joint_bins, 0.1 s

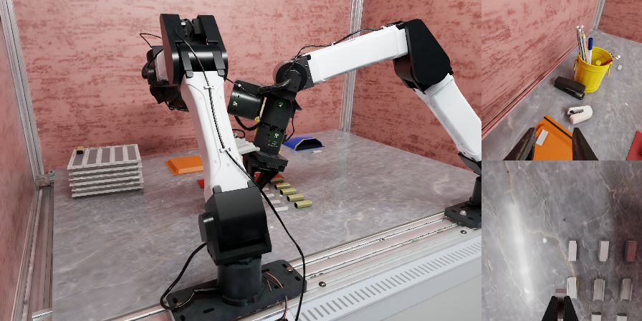R joints 63 132 114 -56 -7 -18, 216 166 66, 3 29 -96, 99 -14 -1, 9. L joints -3 129 108 -14 47 28, 580 137 185, 50 -77 -39, -84 -54 0, 37. Camera -370 485 360, 85 -42 -32, -44 -90 0

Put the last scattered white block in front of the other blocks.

130 134 137 124 129 130 8 128 128 128 128 128 128 104
